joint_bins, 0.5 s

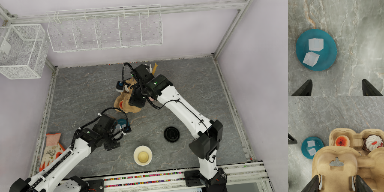R joints 36 119 120 -64 -17 -32, 375 26 206, 17 50 -85, 95 -32 0, 55. L joints -33 79 49 -42 6 42, 227 130 78, 18 -25 -95, -96 -25 -11, 73. Camera 54 -17 895, 43 -2 -90, -9 -100 -2

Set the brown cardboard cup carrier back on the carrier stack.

132 175 184 124 124 133 143 128 128 128 128 128 128 203
